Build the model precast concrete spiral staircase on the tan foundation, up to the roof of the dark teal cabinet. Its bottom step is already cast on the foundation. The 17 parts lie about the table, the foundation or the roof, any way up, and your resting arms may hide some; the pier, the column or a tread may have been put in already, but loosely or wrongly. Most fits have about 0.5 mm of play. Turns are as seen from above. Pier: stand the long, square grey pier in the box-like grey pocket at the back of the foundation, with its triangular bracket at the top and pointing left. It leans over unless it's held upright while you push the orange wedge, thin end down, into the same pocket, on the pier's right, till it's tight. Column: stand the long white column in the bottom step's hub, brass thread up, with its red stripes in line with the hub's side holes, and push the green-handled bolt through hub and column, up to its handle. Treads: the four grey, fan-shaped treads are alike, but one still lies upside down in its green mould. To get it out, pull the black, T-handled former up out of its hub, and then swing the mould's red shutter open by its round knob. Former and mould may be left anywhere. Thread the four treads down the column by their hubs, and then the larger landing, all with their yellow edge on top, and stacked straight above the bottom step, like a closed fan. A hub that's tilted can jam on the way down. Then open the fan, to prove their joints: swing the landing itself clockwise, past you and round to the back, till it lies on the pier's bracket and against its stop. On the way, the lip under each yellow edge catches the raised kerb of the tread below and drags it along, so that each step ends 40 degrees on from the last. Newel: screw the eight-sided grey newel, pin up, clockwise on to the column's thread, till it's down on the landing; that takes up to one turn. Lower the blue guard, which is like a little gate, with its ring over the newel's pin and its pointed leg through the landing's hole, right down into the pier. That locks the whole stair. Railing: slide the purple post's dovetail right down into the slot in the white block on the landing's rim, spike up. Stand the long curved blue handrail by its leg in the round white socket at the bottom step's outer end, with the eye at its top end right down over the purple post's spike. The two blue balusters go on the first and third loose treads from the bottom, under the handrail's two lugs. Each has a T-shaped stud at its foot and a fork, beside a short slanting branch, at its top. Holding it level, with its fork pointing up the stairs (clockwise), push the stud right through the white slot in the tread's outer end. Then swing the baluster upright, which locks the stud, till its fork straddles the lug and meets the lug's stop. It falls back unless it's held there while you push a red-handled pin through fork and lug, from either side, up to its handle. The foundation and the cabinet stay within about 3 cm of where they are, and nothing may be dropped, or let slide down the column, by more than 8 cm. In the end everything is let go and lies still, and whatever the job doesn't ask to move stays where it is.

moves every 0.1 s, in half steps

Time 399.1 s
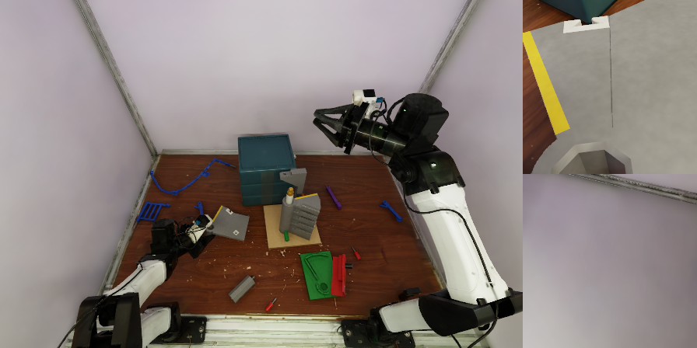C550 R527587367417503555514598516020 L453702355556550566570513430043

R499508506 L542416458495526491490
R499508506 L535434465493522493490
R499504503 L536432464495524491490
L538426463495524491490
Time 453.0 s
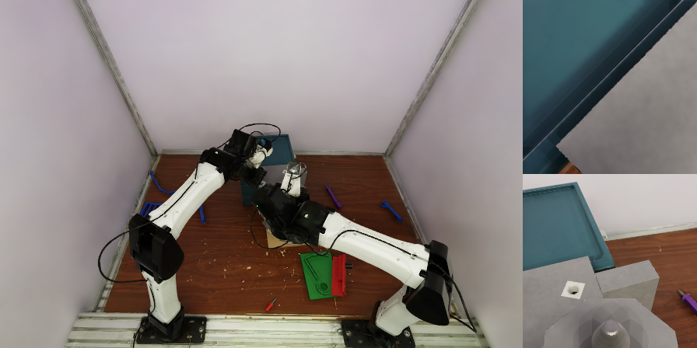C550 R521647365524534591597501475034 L497664386539579548578500437000

R531514486499548491490
R523512488500536493490
R518510491500524496490
R510510496497518495490
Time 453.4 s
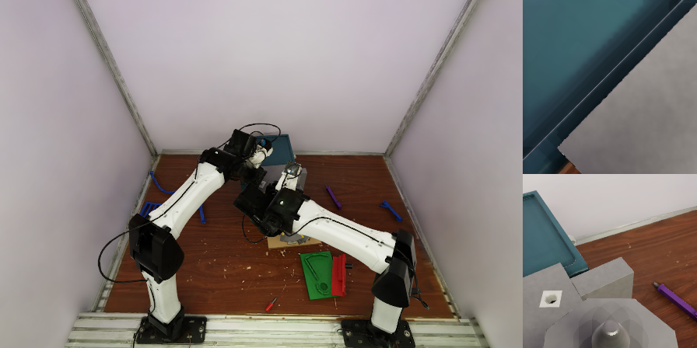C550 R522647365539533586591503458034 L497664386539579548578500437000

R504508500497516495490
R498508501497514495490
R498508501500510496490
R500508500499506498490
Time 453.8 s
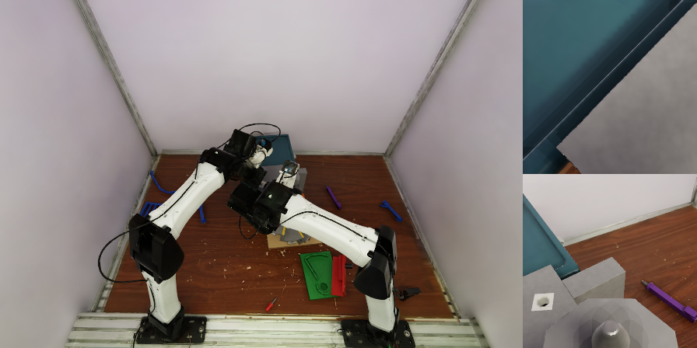C550 R522647365544533583588501453034 L497664386539579548578500437000

R500508500
R498508501
R498508501
R497508502
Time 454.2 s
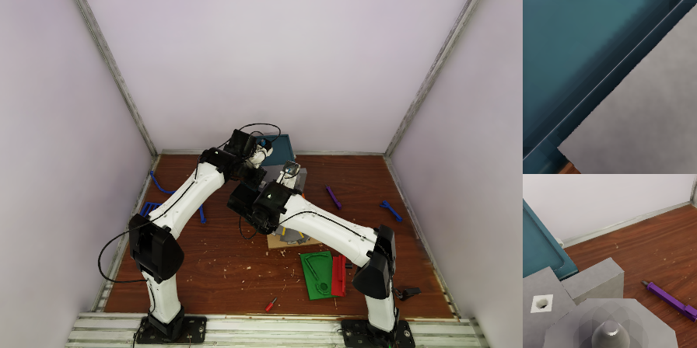C550 R522647365545533583588502452034 L497664386539579548578500437000

R497508502
R498508501
R497508499
R497508499
